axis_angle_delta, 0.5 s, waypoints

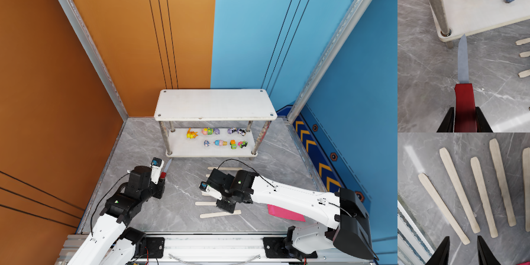R 154 -42 97, 12 11 -99, 92 -38 7, 34. L 233 230 132, 66 -20 -73, -31 -95 -1, 25. Camera -53 58 797, 64 0 -77, 0 -100 -1

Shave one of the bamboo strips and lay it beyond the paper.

right position: -2.3 4.4 -2.3; rotation: -0.29 0.18 0.94 19.1; gripper: 3.4
left position: 0.0 -0.4 0.7; rotation: -0.53 -0.47 -0.71 1.2; gripper: 0.0
